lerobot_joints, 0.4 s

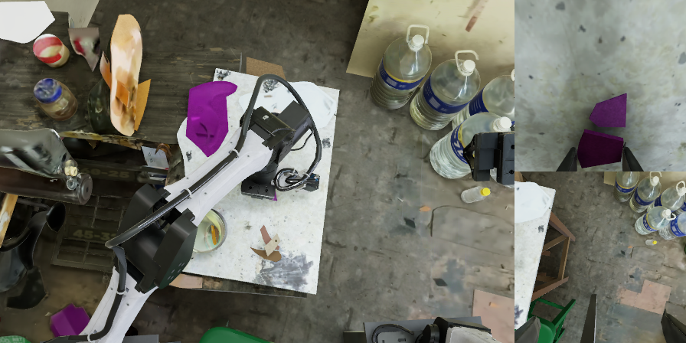R joints -13 77 99 -85 -5 -11, 273 -354 330, 48 -2 -88, -1 -100 1, 92. L joints -44 142 123 -76 -1 58, 337 -4 34, -4 8 -100, -98 20 5, 33. Camera 51 3 915, 34 -1 -94, -5 -100 -1
{"right_j1.pos": -12.6, "right_j2.pos": 76.8, "right_j3.pos": 99.1, "right_j4.pos": -84.6, "right_j5.pos": -4.8, "right_j6.pos": -10.7, "right_grip.pos": 100, "left_j1.pos": -43.7, "left_j2.pos": 142.1, "left_j3.pos": 122.6, "left_j4.pos": -75.6, "left_j5.pos": -1.1, "left_j6.pos": 58.1, "left_grip.pos": 36}

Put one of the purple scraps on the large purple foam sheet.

{"right_j1.pos": -12.6, "right_j2.pos": 76.8, "right_j3.pos": 99.1, "right_j4.pos": -84.6, "right_j5.pos": -4.8, "right_j6.pos": -10.7, "right_grip.pos": 100, "left_j1.pos": -31.5, "left_j2.pos": 139.7, "left_j3.pos": 131.3, "left_j4.pos": -76.2, "left_j5.pos": -2.7, "left_j6.pos": 61.7, "left_grip.pos": 32}
